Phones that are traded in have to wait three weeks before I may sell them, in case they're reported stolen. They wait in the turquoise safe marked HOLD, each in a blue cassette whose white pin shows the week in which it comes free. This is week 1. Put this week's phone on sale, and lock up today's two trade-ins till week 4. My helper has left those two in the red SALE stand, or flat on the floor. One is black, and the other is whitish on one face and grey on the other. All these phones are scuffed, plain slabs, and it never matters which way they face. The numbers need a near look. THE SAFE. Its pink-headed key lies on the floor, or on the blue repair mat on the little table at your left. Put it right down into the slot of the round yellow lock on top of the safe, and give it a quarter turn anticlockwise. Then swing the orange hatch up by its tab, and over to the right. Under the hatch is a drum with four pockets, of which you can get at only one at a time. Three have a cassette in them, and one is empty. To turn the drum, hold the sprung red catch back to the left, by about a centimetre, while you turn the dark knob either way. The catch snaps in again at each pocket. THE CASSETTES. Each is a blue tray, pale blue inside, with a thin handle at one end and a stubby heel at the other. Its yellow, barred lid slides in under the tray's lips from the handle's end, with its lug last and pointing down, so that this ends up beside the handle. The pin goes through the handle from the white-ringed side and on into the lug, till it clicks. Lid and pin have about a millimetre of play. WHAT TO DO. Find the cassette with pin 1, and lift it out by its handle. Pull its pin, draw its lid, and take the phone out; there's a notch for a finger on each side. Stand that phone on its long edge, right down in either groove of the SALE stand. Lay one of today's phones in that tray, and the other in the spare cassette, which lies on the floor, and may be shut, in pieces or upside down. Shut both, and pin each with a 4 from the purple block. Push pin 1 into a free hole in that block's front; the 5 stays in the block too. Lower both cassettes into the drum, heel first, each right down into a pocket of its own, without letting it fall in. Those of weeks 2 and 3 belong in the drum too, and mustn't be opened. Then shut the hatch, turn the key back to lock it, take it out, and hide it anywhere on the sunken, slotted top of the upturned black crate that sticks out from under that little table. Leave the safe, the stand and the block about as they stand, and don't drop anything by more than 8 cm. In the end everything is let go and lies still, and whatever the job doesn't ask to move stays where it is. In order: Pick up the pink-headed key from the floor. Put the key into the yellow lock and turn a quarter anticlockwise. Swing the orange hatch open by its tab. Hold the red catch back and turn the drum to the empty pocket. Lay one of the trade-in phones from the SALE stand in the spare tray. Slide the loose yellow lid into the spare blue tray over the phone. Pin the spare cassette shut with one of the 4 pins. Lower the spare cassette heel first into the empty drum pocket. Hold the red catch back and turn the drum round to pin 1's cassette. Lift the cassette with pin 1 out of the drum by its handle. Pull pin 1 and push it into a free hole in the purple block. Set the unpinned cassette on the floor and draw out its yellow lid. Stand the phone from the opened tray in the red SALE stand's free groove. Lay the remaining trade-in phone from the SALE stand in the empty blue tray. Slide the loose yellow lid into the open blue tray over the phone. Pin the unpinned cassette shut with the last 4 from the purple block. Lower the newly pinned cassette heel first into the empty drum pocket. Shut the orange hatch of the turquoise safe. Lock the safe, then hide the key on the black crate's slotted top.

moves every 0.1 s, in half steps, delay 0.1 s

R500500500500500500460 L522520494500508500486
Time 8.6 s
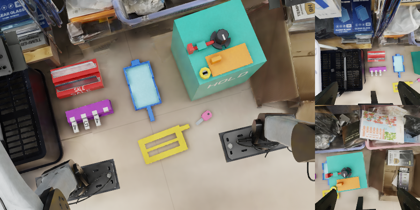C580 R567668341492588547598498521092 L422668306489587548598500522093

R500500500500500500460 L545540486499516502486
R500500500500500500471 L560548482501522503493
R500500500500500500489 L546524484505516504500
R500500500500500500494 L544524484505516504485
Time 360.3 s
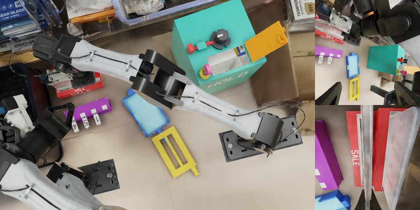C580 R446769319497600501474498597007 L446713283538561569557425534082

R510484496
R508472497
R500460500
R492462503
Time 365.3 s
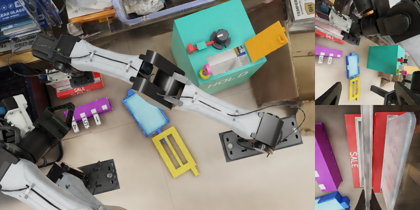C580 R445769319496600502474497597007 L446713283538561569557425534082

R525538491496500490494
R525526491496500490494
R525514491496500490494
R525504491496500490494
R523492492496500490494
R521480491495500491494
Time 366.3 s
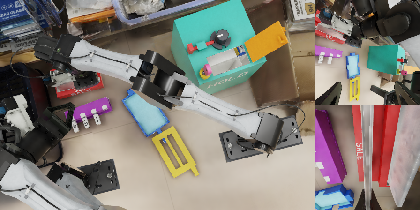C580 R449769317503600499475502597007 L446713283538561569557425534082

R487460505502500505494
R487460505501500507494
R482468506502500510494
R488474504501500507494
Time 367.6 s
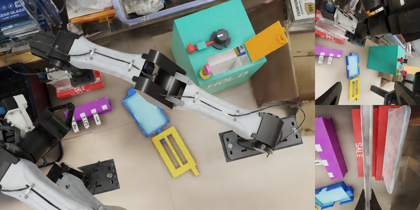C580 R447763318500600500475500597007 L446713283538561569557425534082

R503508499
R503506499
R503506499
R503506499
R501506498
R503508499
R503508499
R503508499
R503506497
R503506499
R503512499
R501518498
R503522497
R503528497
R506532496
R509538495
R511544494498500495494
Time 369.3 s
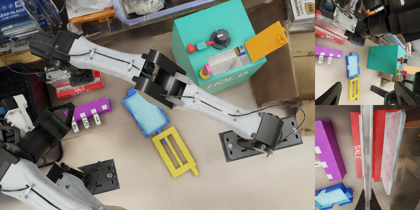C580 R446763319498600501475499597007 L446713283538561569557425534082

R514546493496500494494
R516548492497500492494
R516548492497500492494
R516552492497500492494
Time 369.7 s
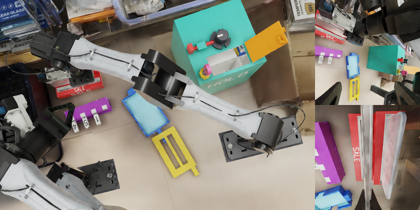C580 R446765319497600502475498597007 L446713283538561569557425534082

R519556491495500491494
R519558491495500491494
R521560491496500490494
R521556491496500490494
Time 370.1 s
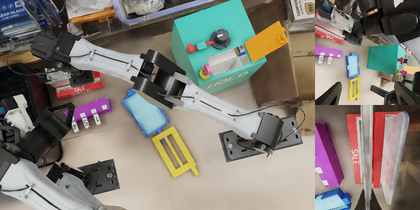C580 R445767319497600502475498597007 L446713283538561569557425534082

R518556492497500492494
R516550494496500494494
R516552494496500494494
R516552494496500494494
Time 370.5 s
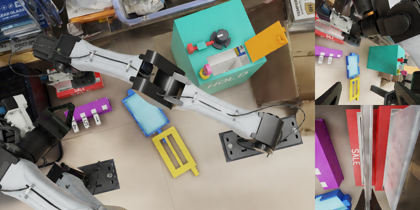C580 R446769319498600501475499597007 L446713283538561569557425534082

R516552494496500494494
R516552494496500494494
R516552494496500494494
R516552494496500494494
R516552494496500494494
R516552494496500494494
R516552494496500494494
R516540494496500494494
R516528494496500494494
R516518494496500494494
R516506494496500494494
R516496494498500495494
R513484495
R513474495
R510462496
R501462498
R495462502
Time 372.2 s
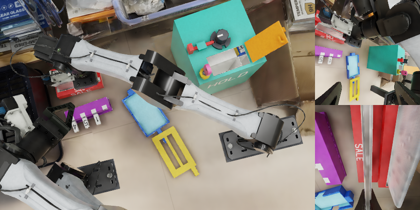C580 R449769318502600499475501597007 L446713283538561569557425534082

R490462504
R490462504
R490464504
R490464504
R490468504
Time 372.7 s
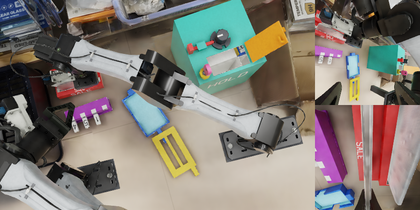C580 R449768318502600499475501597007 L446713283538561569557425534082

R495480502
hold
R505510498
R506512496
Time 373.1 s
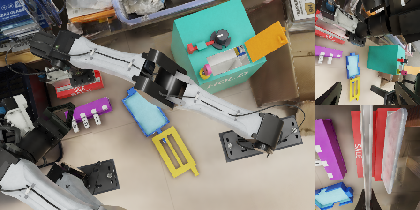C580 R447763318499600501475499597007 L446713283538561569557425534082

R505512498
R505512498
R505512498
R505512498
R505512498
R506512496
R505510498
R503508499
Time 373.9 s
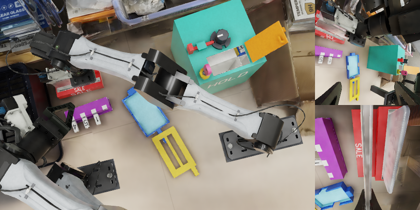C580 R447763318499600501475499597007 L446713283538561569557425534082

R505508498
R503508499
R503508499
R500504500
R500504500
R497504501
R497510501
R496516500
R495514502
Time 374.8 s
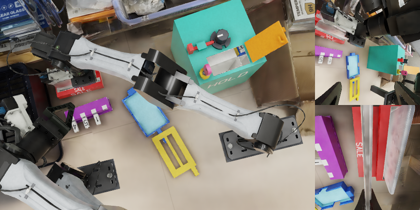C580 R448765318501600500475500597007 L446713283538561569557425534082

R492512503
R488508504
R487504505
R488506504
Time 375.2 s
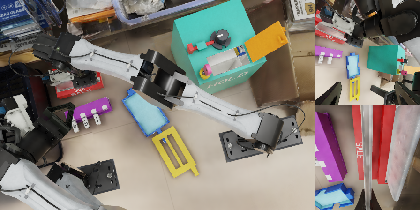C580 R449767318502600500475501597007 L446713283538561569557425534082

R488510504502500505494
R488508504
R490506502
R498506499
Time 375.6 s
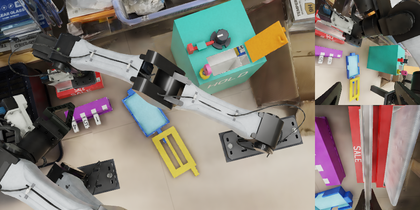C580 R447768318500600500475500597007 L446713283538561569557425534082

R498504499
R498506499
R500504500
R500504500
R500506500
R503504499
hold
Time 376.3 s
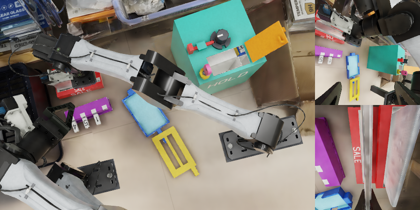C580 R447769318500600501475499597007 L446713283538561569557425534082

R503508499
R505510498499500497494
R506512496
R508514497497500497494
R510518498
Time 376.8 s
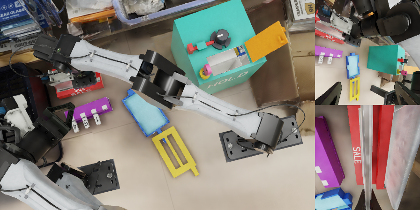C580 R447769318500600500475499597007 L446713283538561569557425534082

R510522496498500495495
R511528494498500495494
R511532494498500495494
R511538494
R511542494
R513548495
R511552494500498496494
R513552495
R512552496
R514552497
R512552496
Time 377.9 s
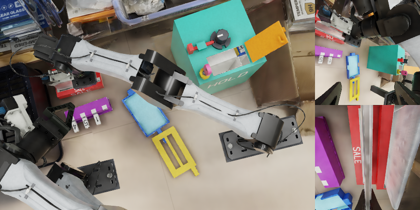C580 R447769318499600501475499597007 L446713283538561569557425534082

R514552497
R514552497
R514552497
R512552496
R515546495499500493494
R517540496499500493494
R519536495498500490494
R522532494498500490494
R522534494498500490494
R525536491498500490494
R526536489498500490495
R529538488498500490494
R531538489496500488494
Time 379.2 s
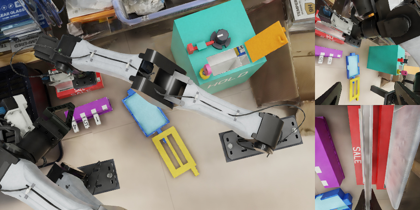C580 R447769318499600501475499597007 L446713283538561569557425534082

R533540488496500488494
R531540487496500488494
R531540487495500485494
R531540487495500485494
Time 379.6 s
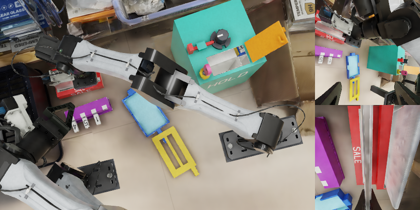C580 R447769318498600501475498597007 L446713283538561569557425534082

R529538488496500488495
R529540488496500488494
R531540487495500485495
R531540487495500485494
R531538489497500486494
R525534491496500488494
R523530492496500488494
R520526493498500490494
R516520494497500492494
R515516495497500492494
R512512496499500493494
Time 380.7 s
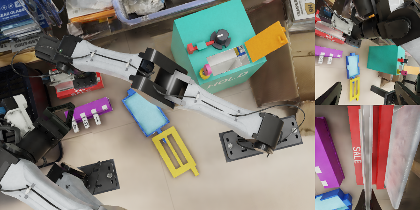C580 R447769318498600501475498597007 L446713283538561569557425534082

R507508499
R499498502499500497494
R487482505
R484476506500500506494
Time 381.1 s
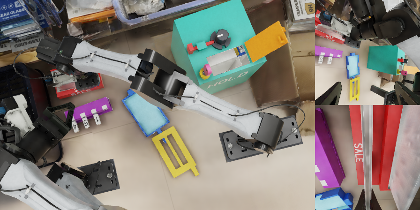C580 R449772318502600500475500597007 L446713283538561569557425534082

R485478505501500507494
R486482503
R488482502
R490482502
R490482502
R490482502
R490482502
R490482502
R490482502
R490482502
R492484503
R492484503
R492484503
R492484503
R492484503
R492486503
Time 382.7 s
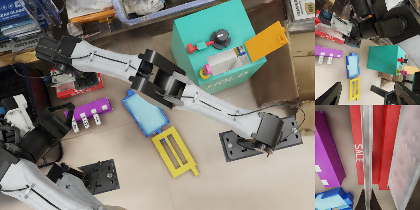C580 R449771318501600500475500597007 L446713283538561569557425534082

R495490502
R497496501
hold
hold
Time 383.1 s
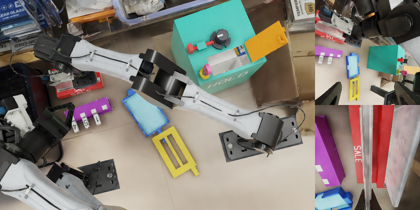C580 R447769318499600501475499597007 L446713283538561569557425534082

R503504499
R503504499
R503504499
R503504499
R502504501
R503506499
R502506496
R506510496
R508514497497500497494
R510518496
R511522494498500495494
R514526493497500492494
R516530494497500492494
R512528496499500493494
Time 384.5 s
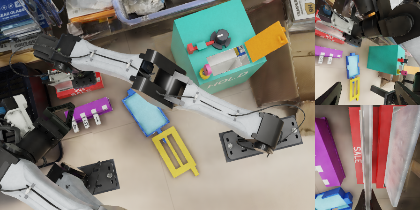C580 R447768318499600500475499597007 L446713283538561569557425534082

R513532495499500493494
R513532495499500493494
R513532495499500493494
R515532495497500492494
R515532495497500492494
R513532495499500493494
R513532495499500493494
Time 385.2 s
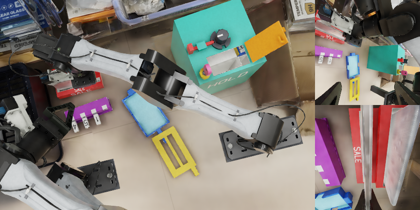C580 R447768318499600500475499597007 L446713283538561569557425534082

R513526495498500495494
R510516498
R507508499
R505508498
